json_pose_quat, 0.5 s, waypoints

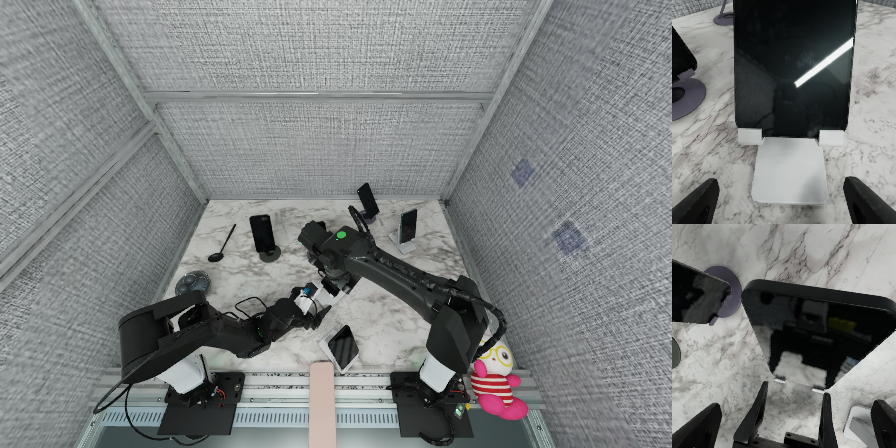R 272 -48 159, 29 2 -96, -61 -77 -20, 98. L 236 4 48, 65 -63 -44, -71 -71 -3, 84. Camera -54 -54 791, 63 0 -77, 0 -100 0
{"right": {"position": [0.272, -0.048, 0.159], "rotation": [0.061, -0.931, 0.334, -0.133], "gripper": 0.098}, "left": {"position": [0.236, 0.004, 0.048], "rotation": [0.192, 0.780, -0.331, 0.495], "gripper": 0.084}}

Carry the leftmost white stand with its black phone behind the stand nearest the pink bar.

{"right": {"position": [0.265, -0.047, 0.172], "rotation": [0.074, -0.930, 0.330, -0.142]}, "left": {"position": [0.228, -0.002, 0.067], "rotation": [0.226, 0.756, -0.338, 0.513]}}
